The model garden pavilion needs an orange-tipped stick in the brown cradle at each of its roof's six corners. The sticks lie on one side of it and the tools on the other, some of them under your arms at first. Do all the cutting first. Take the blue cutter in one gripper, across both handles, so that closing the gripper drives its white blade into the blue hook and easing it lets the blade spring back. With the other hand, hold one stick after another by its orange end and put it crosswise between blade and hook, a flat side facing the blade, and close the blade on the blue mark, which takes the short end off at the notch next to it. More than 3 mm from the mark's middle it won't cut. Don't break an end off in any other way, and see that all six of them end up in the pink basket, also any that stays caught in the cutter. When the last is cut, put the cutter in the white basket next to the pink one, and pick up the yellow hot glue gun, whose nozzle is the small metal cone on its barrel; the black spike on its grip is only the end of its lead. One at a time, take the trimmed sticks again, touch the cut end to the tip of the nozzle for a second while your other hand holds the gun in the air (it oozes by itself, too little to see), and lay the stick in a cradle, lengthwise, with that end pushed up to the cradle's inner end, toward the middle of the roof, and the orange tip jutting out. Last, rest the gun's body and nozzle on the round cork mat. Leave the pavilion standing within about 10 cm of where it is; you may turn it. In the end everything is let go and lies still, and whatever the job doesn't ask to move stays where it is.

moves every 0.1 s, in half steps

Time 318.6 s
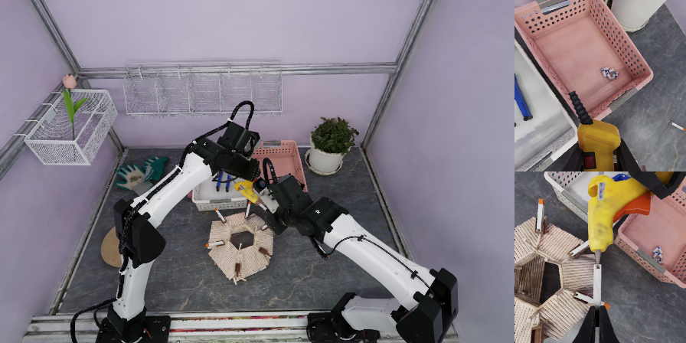C550 R507671352465578552573487567006 L498667389544581539583479449029

R523506466496500499495 L497498503
R537510441490498499495 L493498507
R546514421484498496495 L484494515504496501490
R543514418482498496495 L479496521504494501490
R535506418482494498495 L473498527506492503490
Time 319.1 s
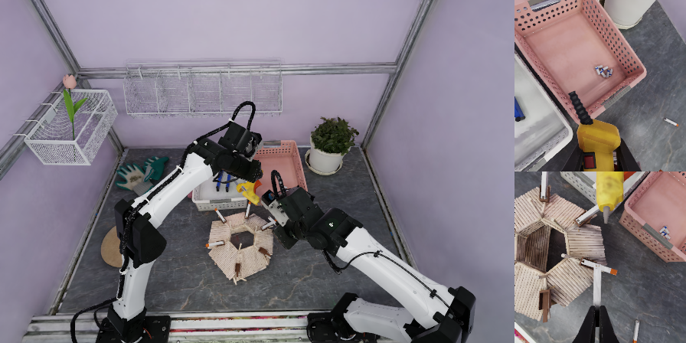C550 R514674341468582547572490568006 L500667387546581536582477447029

R533506417480494500495 L467498529506490503490
R530508417480494500495 L467500529506490503490
R499512425477486500495 L467500529506490503490
R472514440479482498495 L469500528506490503490
R455516454480480500495 L470500527504490504490
